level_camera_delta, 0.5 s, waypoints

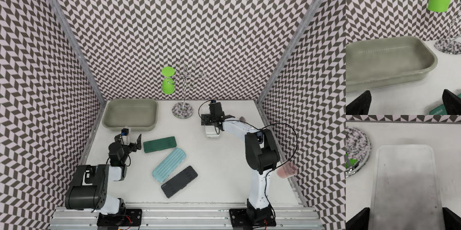R 235 821 642, 0 74 67, 100 -1 2, 92. L -230 779 497, 16 20 97, 99 2 -17, 93. Camera 897, 0 77 63, 100 0 0

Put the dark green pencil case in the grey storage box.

R562450488488507502460 L535508500483532515500
